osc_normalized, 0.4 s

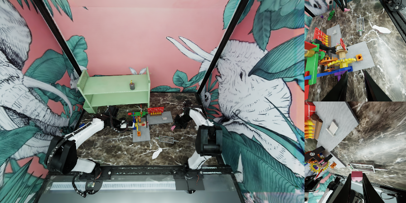R 295 -236 97, -1 46 -89, -52 -76 -39, 21. L 264 94 127, 7 -71 -70, -97 12 -22, 35. Camera -106 -46 891, 63 -2 -77, -1 -100 2

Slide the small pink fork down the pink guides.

[0.039, 0.133, 0.071, 0.142, -0.249, 0.309, 1.00, 0.000, 0.000, 0.000, 0.001, 0.003, -0.005, 0.24]
